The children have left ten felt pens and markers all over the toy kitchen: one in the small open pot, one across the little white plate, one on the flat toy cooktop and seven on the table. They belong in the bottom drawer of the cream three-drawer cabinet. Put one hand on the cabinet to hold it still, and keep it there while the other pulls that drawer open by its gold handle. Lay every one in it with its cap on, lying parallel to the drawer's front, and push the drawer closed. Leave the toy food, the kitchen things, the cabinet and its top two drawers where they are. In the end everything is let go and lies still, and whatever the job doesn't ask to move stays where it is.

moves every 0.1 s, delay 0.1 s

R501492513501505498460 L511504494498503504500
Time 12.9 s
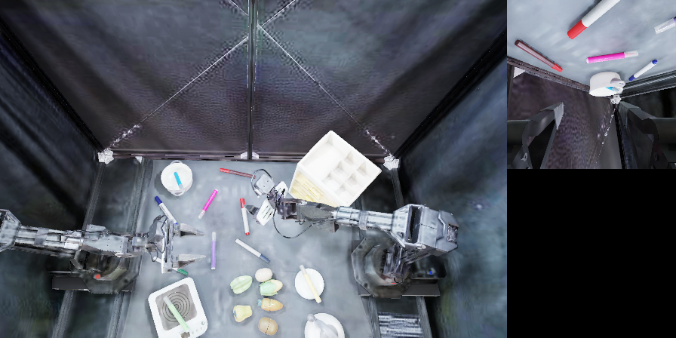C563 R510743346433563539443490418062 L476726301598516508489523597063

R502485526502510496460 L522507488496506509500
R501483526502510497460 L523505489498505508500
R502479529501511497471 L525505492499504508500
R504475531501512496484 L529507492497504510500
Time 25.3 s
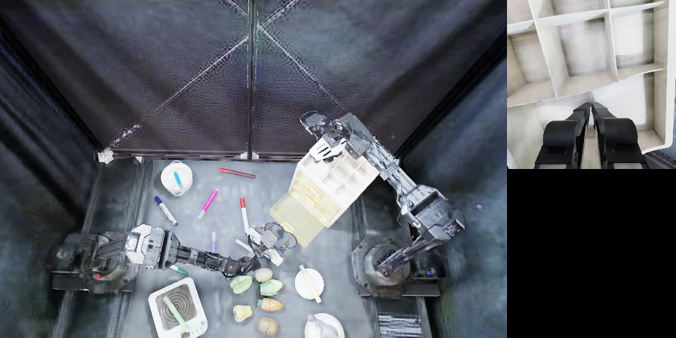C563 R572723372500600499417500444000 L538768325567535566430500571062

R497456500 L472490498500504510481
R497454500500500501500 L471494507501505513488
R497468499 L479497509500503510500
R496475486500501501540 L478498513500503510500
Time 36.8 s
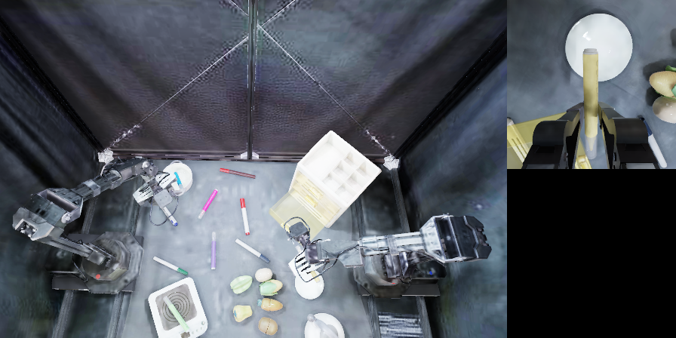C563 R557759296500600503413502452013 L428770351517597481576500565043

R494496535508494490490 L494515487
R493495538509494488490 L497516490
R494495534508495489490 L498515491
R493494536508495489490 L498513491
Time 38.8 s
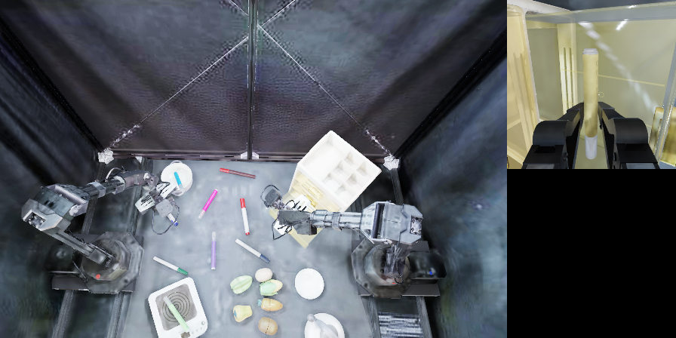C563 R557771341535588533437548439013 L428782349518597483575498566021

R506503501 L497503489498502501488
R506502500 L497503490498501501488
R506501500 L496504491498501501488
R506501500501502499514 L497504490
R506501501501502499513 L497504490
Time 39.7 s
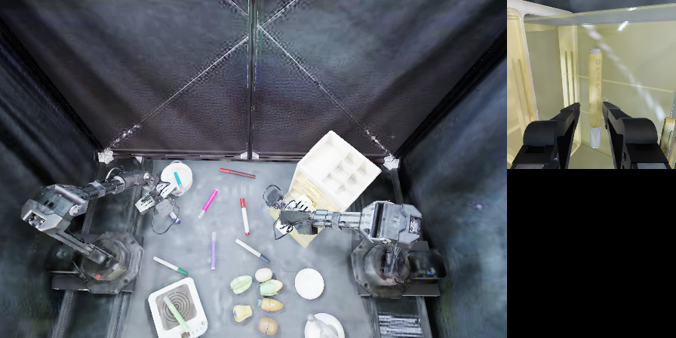C563 R558772342536587533437549440024 L428782349519597483575497566013

L497504490
L497504490
R493487494 L497504490
R488476488 L497504490
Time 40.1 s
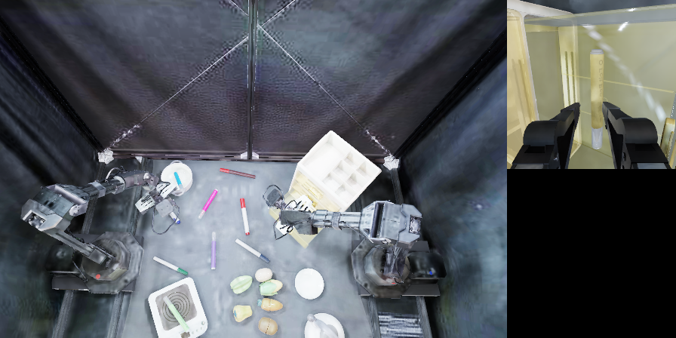C563 R559772342537587533437549440024 L428782349519597483575497566013

R480465483 L497504490
R476461480 L497504490
R476461479 L497503490
R482471485 L497504490
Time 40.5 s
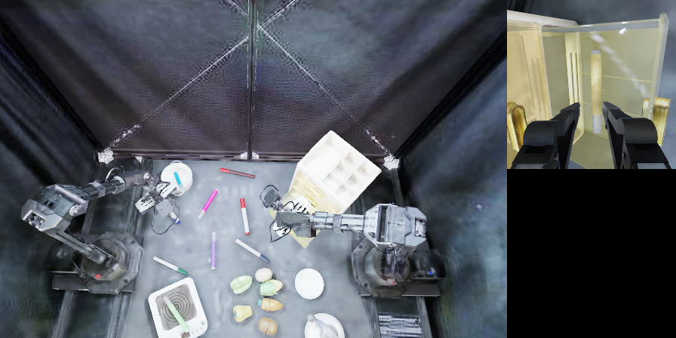C563 R555763337538586533436550442024 L428782349519597483575497566013

R490475479497496503518 L497504490
R497474472494493504518 L497504490
R499472464493491504510 L497504490
R501481473495493502500 L497504490
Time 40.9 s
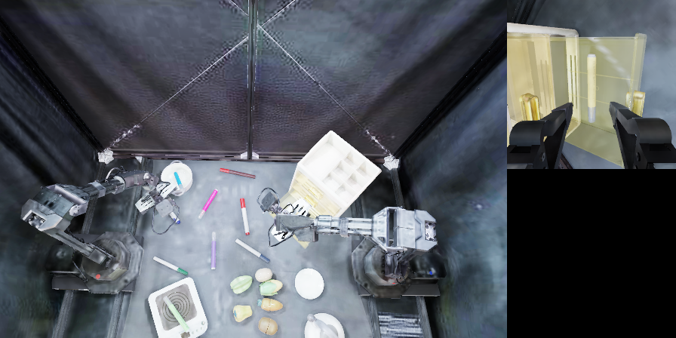C563 R553753329534589530438546436041 L428782349519597483575497566013

R507487472495492502500 L497503490
R512489468494492502500 L497504490
R515487462492490502500 L496504491
R511490470494492502500 L497504490
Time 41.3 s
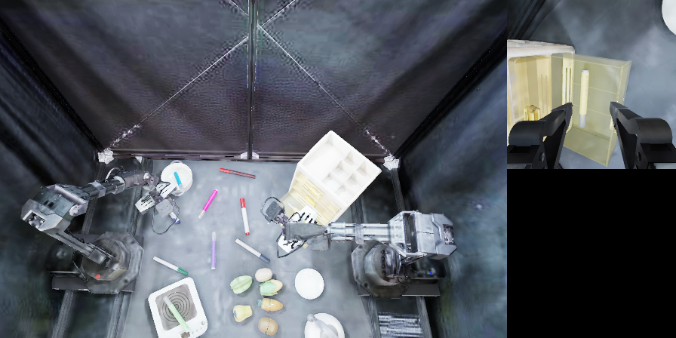C563 R557748319530591527442540429042 L428782349519597483575497566013

R512491470494492502500 L497504490
R514490467493491502500 L497504490
R516489462493489502500 L497504490
R512492471495491502500 L497504490
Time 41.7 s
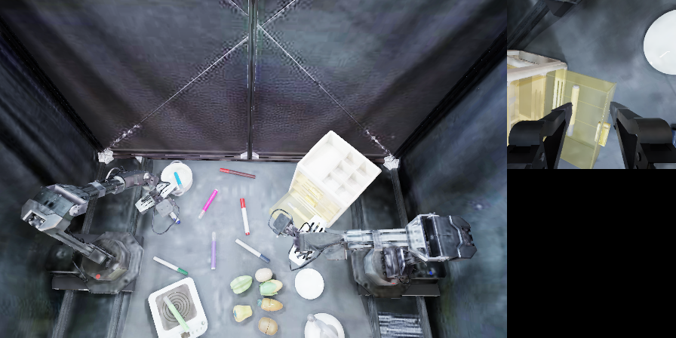C563 R562745310527593523446535423042 L428782349519597483575497566013

R513492470494492502500 L497504490
R515491468494491502500 L497504490
R517490462493489502500 L497504490
R512493470494491501500 L497503490
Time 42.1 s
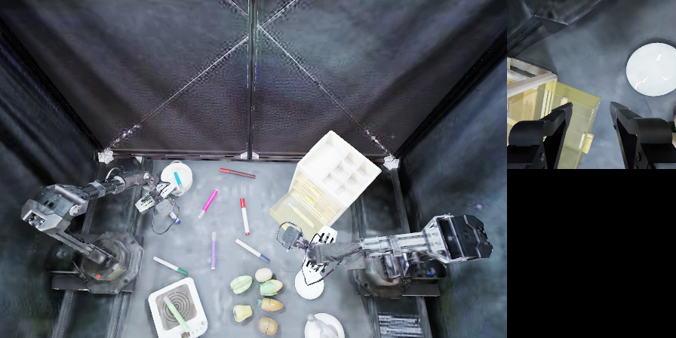C563 R567742300522596520452528417042 L428782349519597483575497566013

R513493470494492502500 L497504490
R515492468494491502500 L497504490
R516491464494490502500 L497504490
R511494473496493501500 L496504490
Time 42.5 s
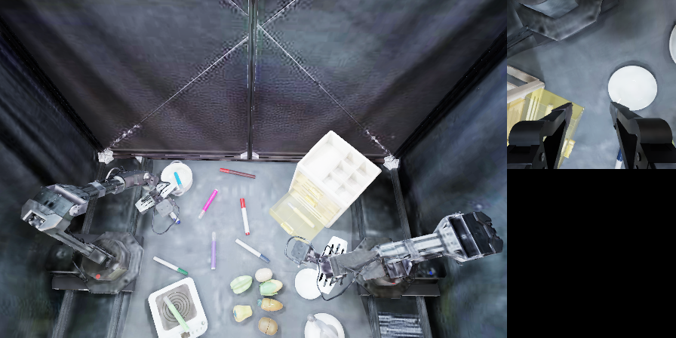C563 R572739290517597515460521411042 L428782349519597483575497566013

R510495478497494501500 L497504490
R510496480497495501500 L497504490
R509496479497494501500 L497504490
R507497481497495500500 L496504490
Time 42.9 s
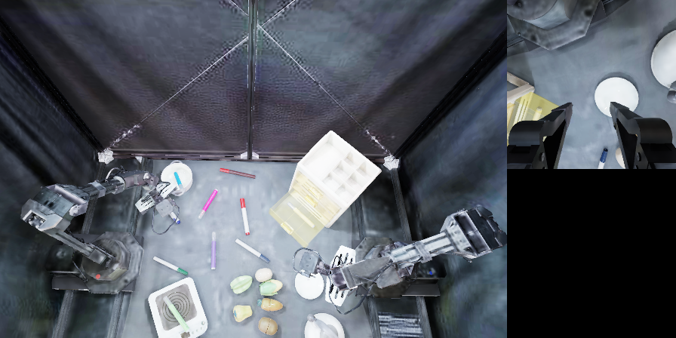C563 R576737283514598513465517408042 L428782349519597483575497566013

R506498485498496500500 L497504490
R505499488498496500500 L497504490
R504499489498496500500 L497504490
R504499489498497500500 L497504490
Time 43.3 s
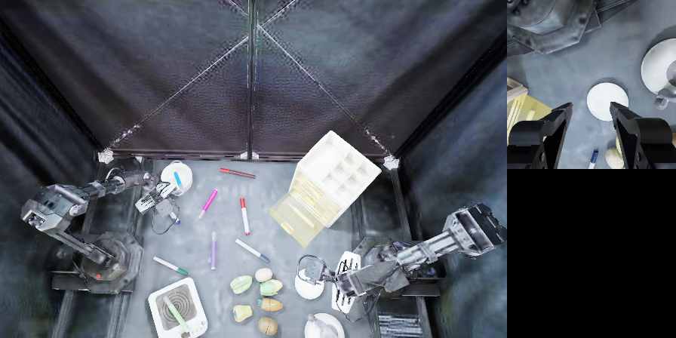C563 R578735280512599511468514406042 L428782349519597483575497566013

R504499489498497499500 L497504490
R504499489499497499500 L497504490
R502499490499497500500 L497504490
R501500492 L497504490
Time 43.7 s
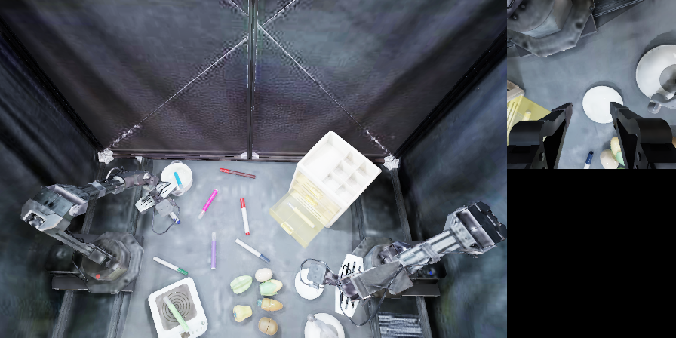C563 R580735277512599510470513406042 L428782349519597483575497566013

R500500494 L497504490
R499500496 L497504490
R499500496 L497504490
R499501496 L497504490
R499501496 L497504490
R499501496 L497504490
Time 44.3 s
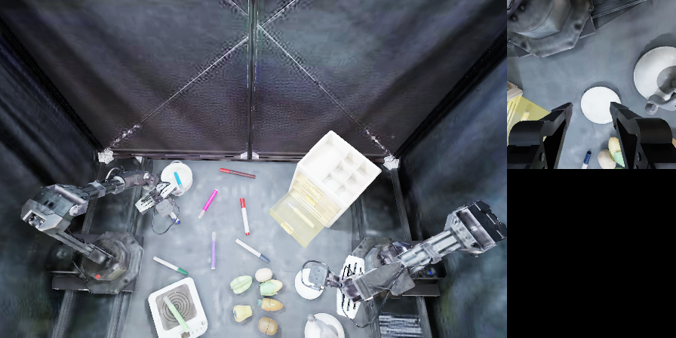C563 R580735276512599509470513405042 L428782349519597483575497566013

R499500497 L497504490
L497504490
L496504490
L497504490
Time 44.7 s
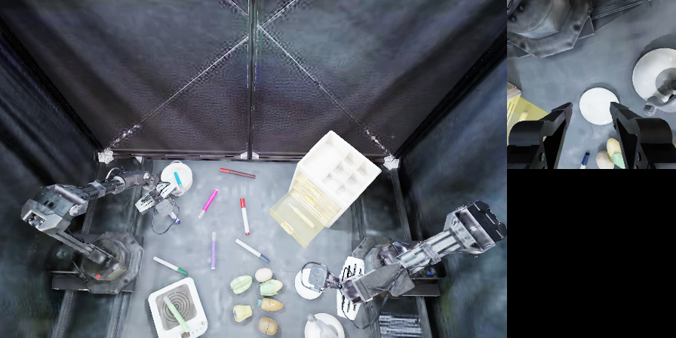C563 R580735276512599509471512405042 L428782349519597483575497566013

L497504490
L497504490
L497504490
L497504490
L496504490
L495489493
L494474496
L507462498505500495490
L520457502511498488490
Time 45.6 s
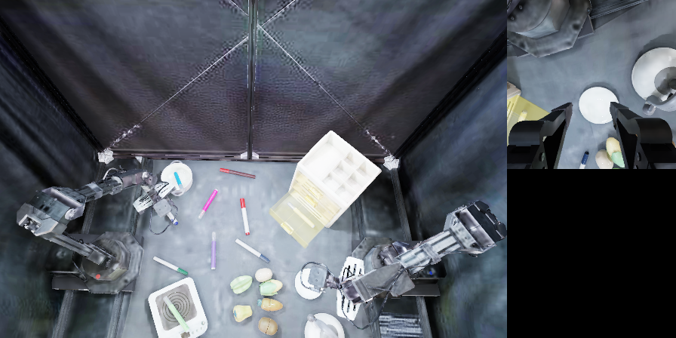C563 R580735276512599509471512405042 L427777347519596481576498565013

L533458498514498485490
L539463492514498484490
L527479491509500490490
L512492493503500496490
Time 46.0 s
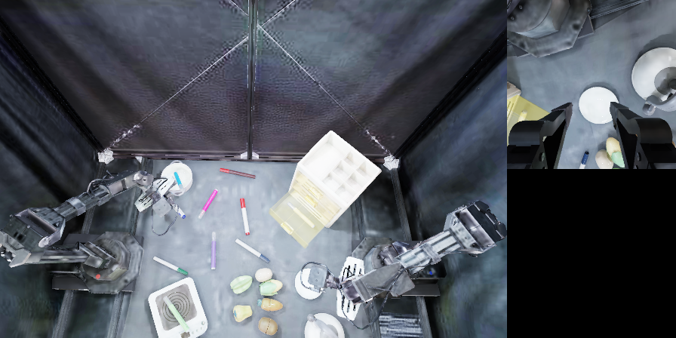C563 R580735276512599509471512405042 L438763348535594498572475565013

L502500495
L500502495
L500502496
L500502496
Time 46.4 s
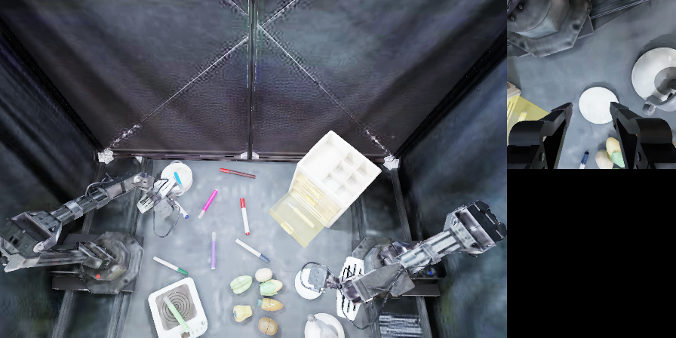C563 R580735276512599509471512405042 L439761348537593500571472565013

L500501496
L500501497
hold
hold
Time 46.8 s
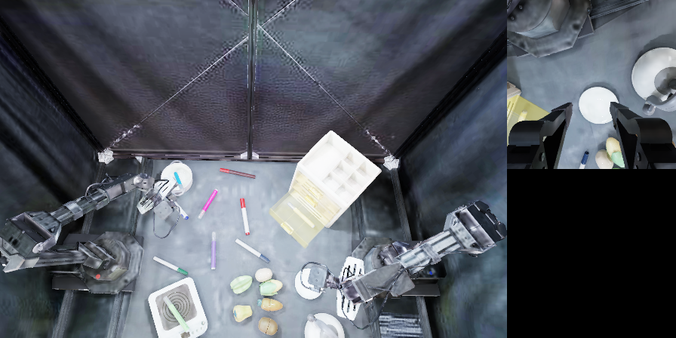C563 R580735276512599509471512405042 L439762347537593499571472565013

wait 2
L515499498501500499490
L530498497502500498490
L531498497
L534496499502501498490
